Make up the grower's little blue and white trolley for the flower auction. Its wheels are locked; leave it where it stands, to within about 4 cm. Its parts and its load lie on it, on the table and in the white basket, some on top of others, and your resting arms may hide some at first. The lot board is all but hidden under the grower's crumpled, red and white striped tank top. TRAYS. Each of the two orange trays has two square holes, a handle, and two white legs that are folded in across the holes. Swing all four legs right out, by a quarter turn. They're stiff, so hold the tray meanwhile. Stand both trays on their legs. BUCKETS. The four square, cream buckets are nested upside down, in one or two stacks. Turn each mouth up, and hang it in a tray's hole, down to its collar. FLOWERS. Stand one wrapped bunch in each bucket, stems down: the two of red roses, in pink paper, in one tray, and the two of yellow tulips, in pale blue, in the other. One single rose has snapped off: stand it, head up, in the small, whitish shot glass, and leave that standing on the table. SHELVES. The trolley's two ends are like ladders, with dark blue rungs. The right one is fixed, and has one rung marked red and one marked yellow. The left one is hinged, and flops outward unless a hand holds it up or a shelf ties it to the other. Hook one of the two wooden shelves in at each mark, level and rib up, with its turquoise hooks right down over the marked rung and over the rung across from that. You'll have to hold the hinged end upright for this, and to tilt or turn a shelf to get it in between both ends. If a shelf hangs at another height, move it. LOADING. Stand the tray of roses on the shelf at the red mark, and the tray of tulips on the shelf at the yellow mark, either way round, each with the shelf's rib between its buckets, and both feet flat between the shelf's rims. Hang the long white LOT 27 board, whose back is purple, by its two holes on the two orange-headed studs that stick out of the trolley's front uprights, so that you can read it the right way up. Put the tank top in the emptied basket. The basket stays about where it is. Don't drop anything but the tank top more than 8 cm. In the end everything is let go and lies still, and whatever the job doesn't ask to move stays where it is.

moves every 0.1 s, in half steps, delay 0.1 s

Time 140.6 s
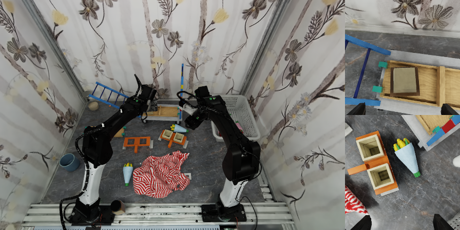C551 R523679381473592529564495577062 L461685416494572569600499509080

L503550551503494499500
L497548553503494497500
L490538550505494498500
L489518537506496496500
L493502527506498496500
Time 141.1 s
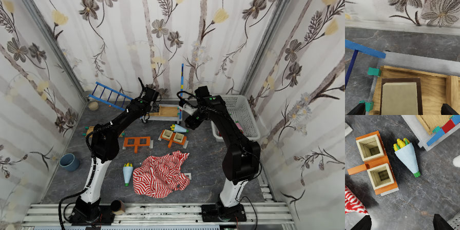C551 R523679381473592529564495577062 L461697423491573568599501511080

L499490519508500497500
L503488514506500496500
L502492510505500498500
L502494510
L501498507
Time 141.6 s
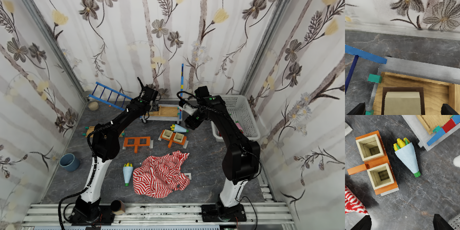C551 R523679381473592528564496577062 L461696425492572569599500512080

L501498507
L501498507
L500498504
L498498504
hold
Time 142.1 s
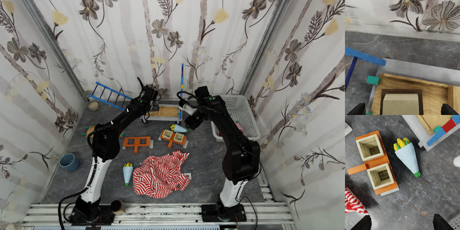C551 R523679381473592528564496577062 L461696426492571570599499512080

hold
hold
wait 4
R483488525515516511500
R464478550533534520500
R440474546542554539533 L501502498500500500460
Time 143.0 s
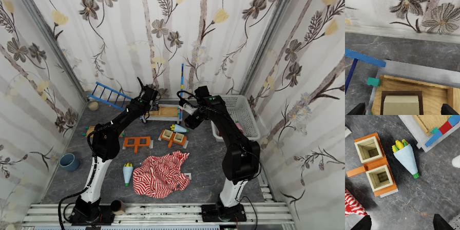C551 R523679383472591531567495574062 L461696426492571570599499512080

R423464529549566555533 L501502498500500500460
R420440510550570573518 L501502498500500500461
R423420507551572586500 L499502497498500499482
R434412497546568599500 L500504496497500501488
R440412484542564608500 L498504495496500500489
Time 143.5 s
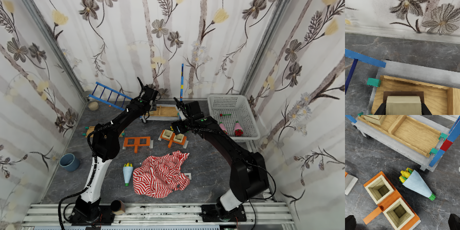C551 R509681380464573558589507546094 L461696427492571570599499512035

R452414465534554616500 L495494491495500502489
R460410455530548621500 L494482489493500501490
R464402468525538618500 L494468489493500501490
R462398482522532615500 L496454490
R456398497518524609500 L500450489
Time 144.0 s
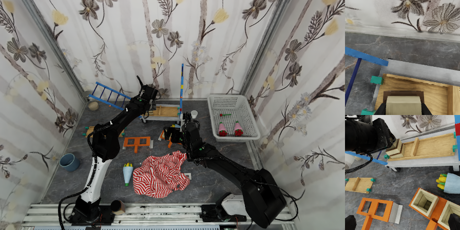C551 R498678370451541577581555522094 L461693426491572569599500512035

R456408497515518606500 L501458483494500500490
R454432507508512590500 L504464450482502490490
R457456515504506575500 L509466421471502481490
R464470530503506551500 L523446393456496445490
R469474539505504530500 L534400376447486409490
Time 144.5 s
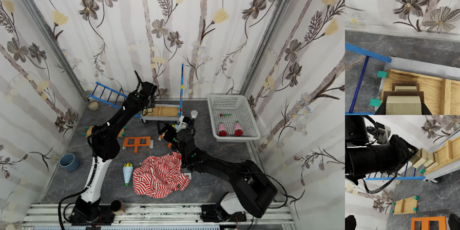C551 R487673371444516581547587515094 L461687422494576565599497513035

R479462530509504519500 L545396391447482392490
R490448520513502516500 L545408417451476389490
R500450506514502512500 L548462431445478397490
R503458503512502512500 L557490435438480403490
R501462503511502509500 L560490429435482406490
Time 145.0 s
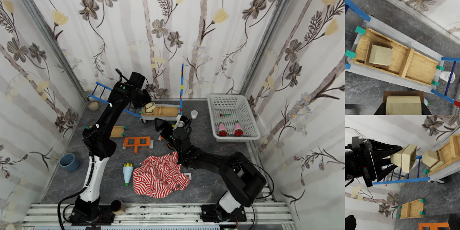C551 R483674375444514582541590513094 L465675411532584544581452533035

R501462503511502509500 L560468434437480407490
R502466501512502507500 L552446431436480409490
R502472501508502506500 L546430430434480410490
R504482502506502502500 L540422425431482411490
R502490501 L532420422426484413490
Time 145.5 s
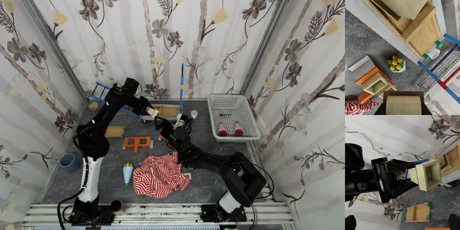C551 R483670376444509582538591516094 L469681402564575518546444569035

R503494499 L524420421424486417490
R501496498 L517418423424488421490
R503496499 L512426436441492439490
R501496498 L509430447456496456490
L511432463474500468490
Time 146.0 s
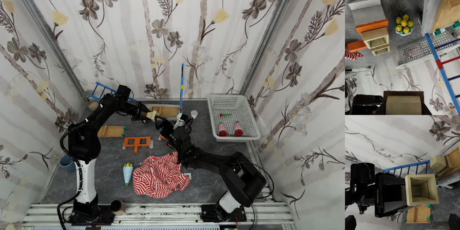C551 R483670376444508583538591517094 L468679393586551502517468593035

L511438468484502476490
L508444471489504480490
L507448473492504484490
L506450474494504484490
R500504500 L506450474493504486490
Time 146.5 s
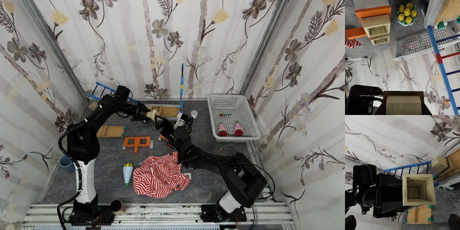C551 R483669376444507583538591517094 L469677392589546501514473595035

R500504500 L505456476495504487490
L504470480495504491490
L503486488494502493490
L500500494494502498490
L501506498
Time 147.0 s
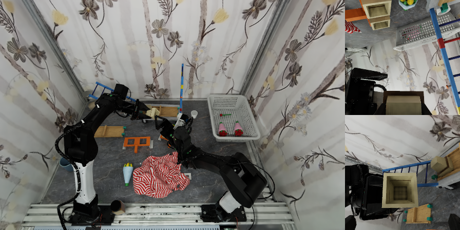C551 R483669376444508583538591517094 L469670389592540498513473595035

L500508500
L498506504
L500506504
L500506506
L500506506
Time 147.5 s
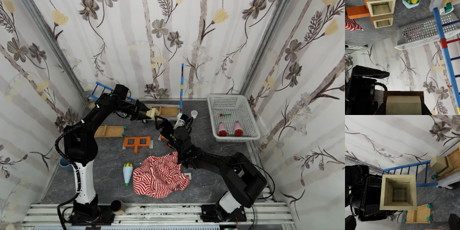C551 R483669376445508583538591517094 L469670389592540497513475596035

L500504504
L500504504
L500504504
L500506504
L500506504
L500508504
L500508504
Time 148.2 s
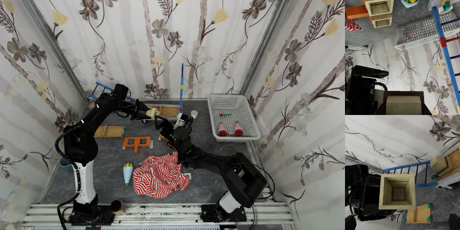C551 R483669376445508583538591517094 L469670389592540498514474596035

L499508502
L499506502
hold
hold
R490498513
R483496525
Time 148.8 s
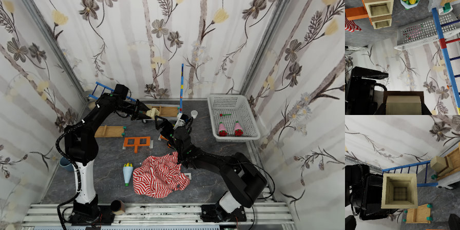C551 R483669376444508583538591517094 L469671389592540497514474596035

R471498544499500502500
R459516557
R462532560494500498500
R467534553493500497500
R478530537494500498500
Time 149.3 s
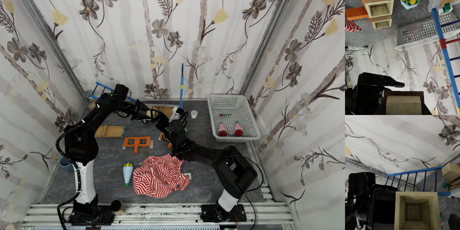C551 R477665384445504583536591519094 L469671389592540497514474596035

R486526524
R492528514494498498500
R495530511494498498500
R496530509494498498500
R497530507494498498500
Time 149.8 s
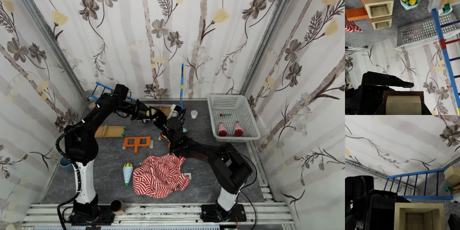C551 R475665387445504583536591519094 L469671389592540498514474596035

R495530507494498498500
R497530507494500498500
R497524507
R498514504
hold
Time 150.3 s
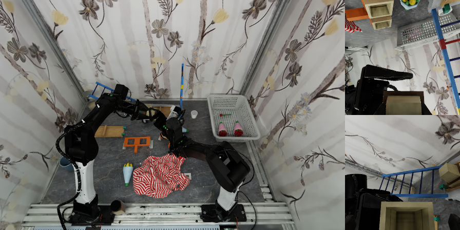C551 R475669388445507583537591517094 L469671389592540498514474596035

hold
R500498500500500500460
R500498500500500500460
R500496500500500500461
R500496500500500500482
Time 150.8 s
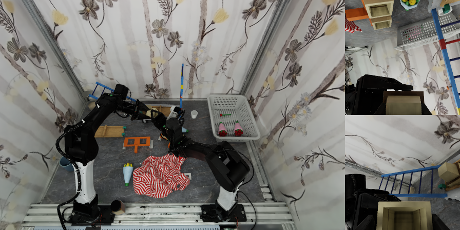C551 R475669388445507583537591517053 L469671389592540498514474596035

R498494499502500501489
R498494499502500501489
R498494499502500501489
R498494499
R498494499
R498494499
R500494500
R500494500
R500494500
R500494500
R500494500
R500494500
R500494500
R500494500
R500494500
R500494500
R500494500
R500494500
R500494500
R500494500
R500496500
R500496500
R500496500
R500496500
R500496500
R500496500
R500496500
R500496500
R500496500 L501500498
R500496500
R500496500 L497502492496500500518
L492502488493500501518
R502506501498500499490 L469492485490500502513
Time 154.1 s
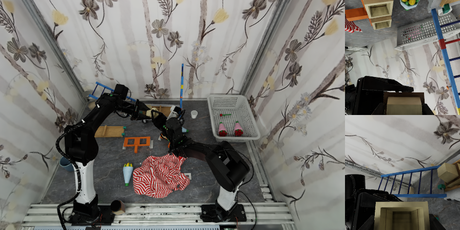C551 R475668389445506583537591518049 L469671389592540498514474596045

R507534499490502492490 L447480482490502502500
R502570494478506474490 L417464487510502506500
R499600491467510458490 L397452492530504510500
R491628475456512430490 L390450483563510522500
R484644454451512410490 L393446475588514532500
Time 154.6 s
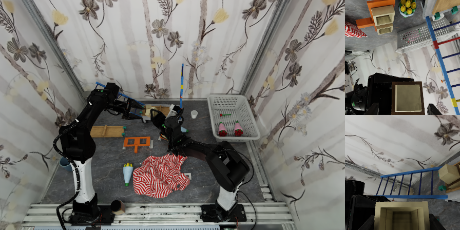C551 R474669389447511584542590515049 L456668390590544502514468594052

R487646438449510394490 L404442454597518538500
R500650431451508384490 L411430439598520541500
R499648445453506372490 L439436453577518530500
R496648457455502364490 L460454471554514520500
R493638460460498362490 L484478487528510510500
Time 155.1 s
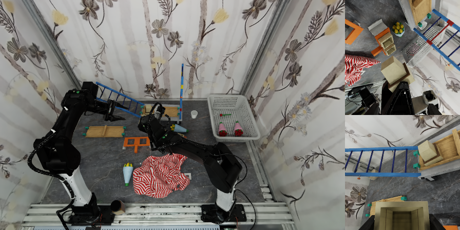C551 R462676381462547580578562501049 L438659382580556520530433568052

R503626451464494362490 L495492491513506505500
R514626452473494387490 L500488494510504502500
R521628459480494412490 L500486494508502501500
R543628468484498435490 L500484494506502500500
R545616480488502452490 L500484494506502500500
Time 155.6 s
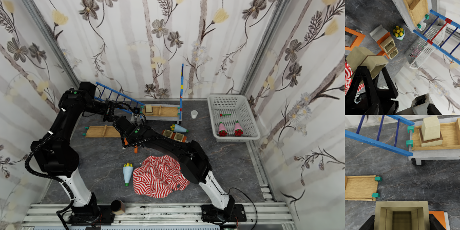C551 R449686377485567573598518504049 L437660381579558521535430563052

R547588487489504463490 L500484494507500499500
R545576486491506468490 L502484494
R544572488491506470490 L502484494
R542572487491506470490 L501486498
R544572488491506470490 L502494501
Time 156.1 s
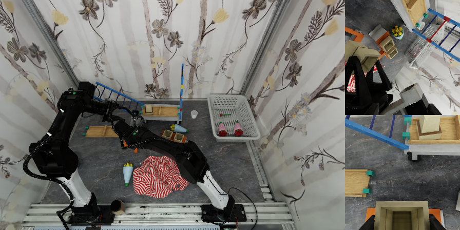C551 R450690377489568572599512504049 L437658380579557522535428560052

R543572485489504469490
R538566486489504474490
R531548489491502479490
R521522491495502487490
R510502496
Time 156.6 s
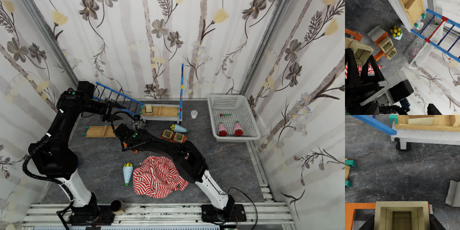C551 R454699375498572570600501502049 L437657380579557523535428560052

R503496499
R500494500
R497492501
R495492502
R495492502
R497492503
R497492503
R495492502
R495492502
R496494500
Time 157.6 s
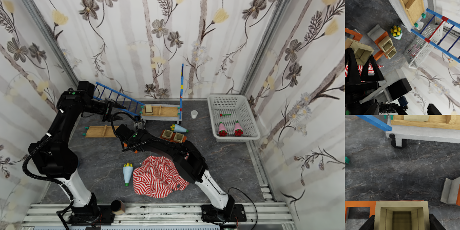C551 R455699375500572569600498502049 L437658380579557523534428560052

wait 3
R497508501501500503490
R495516502502500505490
R496532500
R499548497
R500554496
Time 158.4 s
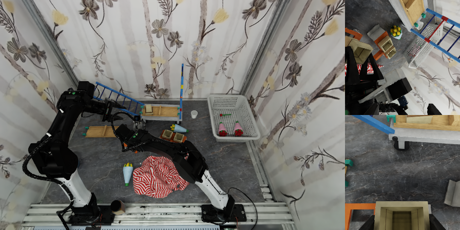C551 R455701375499571570600500502049 L437657380579557523534428560052

R498554499
R498558499
R501566498
R504562495499500497490
R505554493497500497490
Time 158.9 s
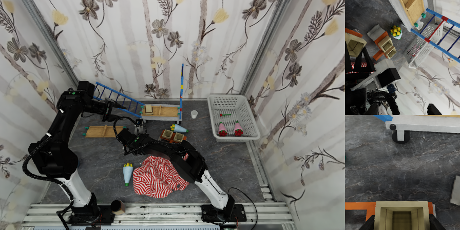C551 R455708375498571570600501502049 L437657380579557523534428560052

R502536494
R502526496
R504522495
R504524495
R504524495
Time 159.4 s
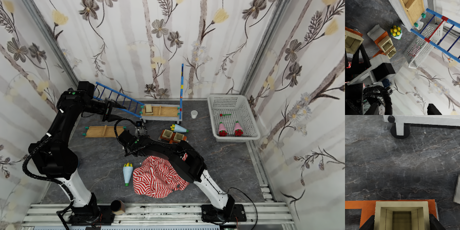C551 R455711375498571570600501502049 L437657380579557523534428560052

R504524495
R504522495
R502516494
R502508496
hold
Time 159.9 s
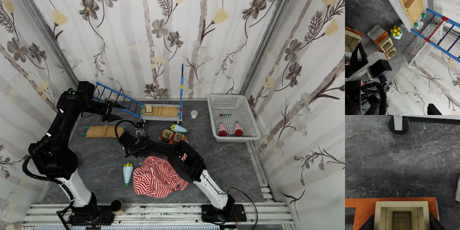C551 R456714375499572570600500501049 L437657380579557523534428560052

hold
hold
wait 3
R502500494499500497514
R506500492497500497514
R509484473498500495511
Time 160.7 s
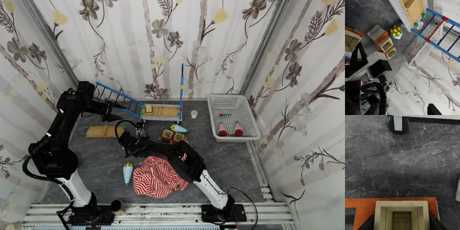C551 R456714375499572570600500501057 L437657380579557523534428560052

R511464457498500495500
R506432440501498498500
R498404428502496501500
R487390484513492510518
R479384550526490520518
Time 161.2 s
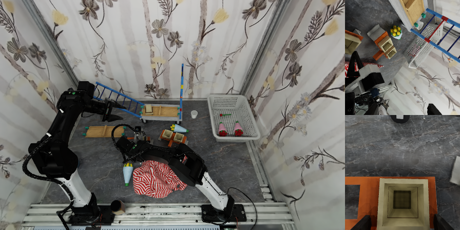C551 R455711366499573569600498504066 L437657380579557523534428560052

R491392620537492522510
R506398663544492520500
R523400674548492514500
R527402669552490506500
R526420651548488500500
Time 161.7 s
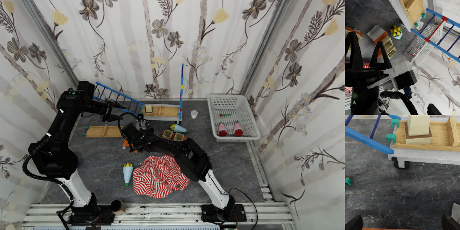C551 R457699387492559581600505506080 L437657380579557523534428560052

R524440640541488495500
R511476615526490494500
R497494596515492495500
R482478564513492501500
R479460539513494505500
